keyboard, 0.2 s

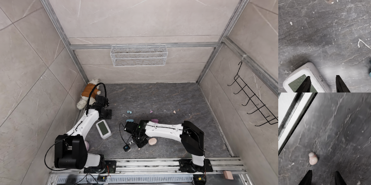R -14 824 224, -11 99 -6, -59 -2 81, 37. L -251 773 405, 0 94 33, 100 -1 2, 40. Camera 875, -1 77 63, 100 1 0

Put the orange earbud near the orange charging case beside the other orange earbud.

R> s2
